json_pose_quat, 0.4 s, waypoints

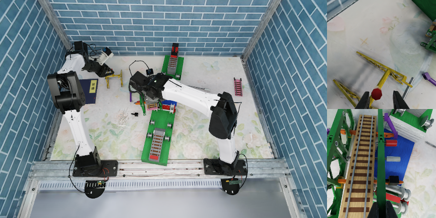R 308 18 176, 53 -7 -85, 17 -97 19, 11. L 523 289 107, 38 -56 -73, -74 -66 11, 31. Camera -171 13 890, 49 -3 -87, -1 -100 2
{"right": {"position": [0.308, 0.018, 0.176], "rotation": [0.069, 0.955, 0.107, 0.269], "gripper": 0.011}, "left": {"position": [0.523, 0.289, 0.107], "rotation": [0.195, 0.858, -0.363, 0.307], "gripper": 0.031}}

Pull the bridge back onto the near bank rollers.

{"right": {"position": [0.307, 0.021, 0.176], "gripper": 0.000}, "left": {"position": [0.497, 0.287, 0.174], "rotation": [0.212, 0.897, -0.299, 0.248]}}
